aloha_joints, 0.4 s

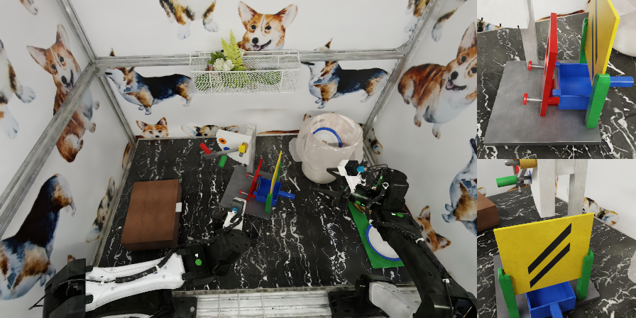R joints -9 57 34 4 -57 -18, 301 -205 250, 63 75 -20, 77 -63 3, 91. L joints -70 61 34 -3 -45 -23, 213 60 202, 87 -33 -36, -36 -93 0, 91. Camera -128 69 894, 63 -1 -77, -3 -100 -1
[-1.224, 1.072, 0.593, -0.060, -0.790, -0.393, 0.99, -0.153, 0.992, 0.600, 0.070, -0.992, -0.315, 0.99]

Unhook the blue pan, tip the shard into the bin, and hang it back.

[-1.224, 1.072, 0.593, -0.061, -0.790, -0.394, 1.00, -0.138, 0.923, 0.619, -0.002, -0.925, -0.264, 1.00]
